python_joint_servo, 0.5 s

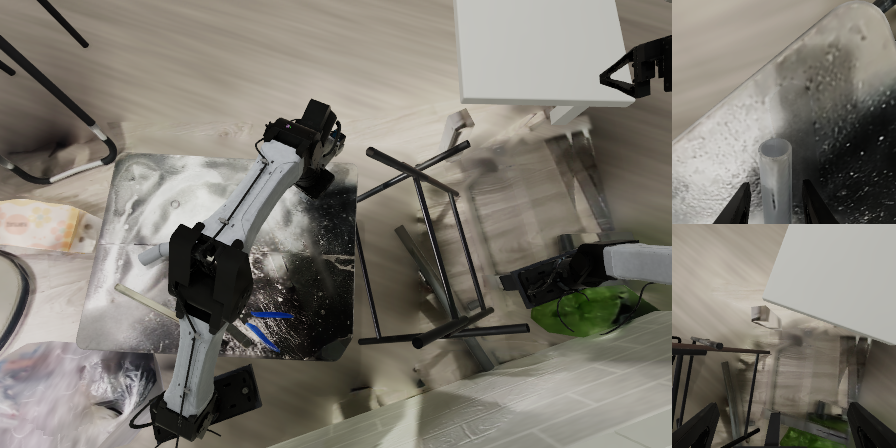R joints -12 77 98 -83 -6 -10, 280 -442 320, 48 1 -88, 0 -100 -1, 95. L joints -42 145 125 -66 1 15, 370 59 19, 4 -6 -100, -84 -54 0, 38. Camera 101 90 749, 22 -7 -97, -32 -95 0
right.servo_j([-0.206, 1.348, 1.708, -1.447, -0.100, -0.180])
right.gripper.move(0.095)
left.servo_j([-0.740, 2.523, 2.177, -1.156, 0.015, 0.253])
left.gripper.move(0.038)

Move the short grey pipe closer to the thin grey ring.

left.servo_j([-0.740, 2.520, 2.159, -1.145, 0.016, 0.254])
left.gripper.move(0.012)
